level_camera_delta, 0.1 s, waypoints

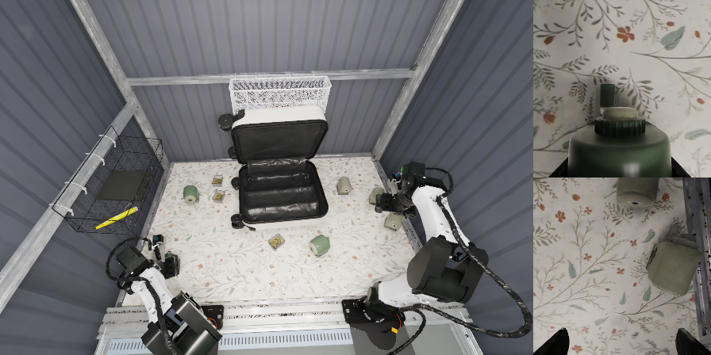R 446 717 439, 8 96 27, 98 -2 -19, 79. L -380 825 280, -9 86 49, 98 0 19, 63. Camera 873, -1 76 65, 100 2 0

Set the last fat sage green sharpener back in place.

R559516510485519507499 L502503499499500500490
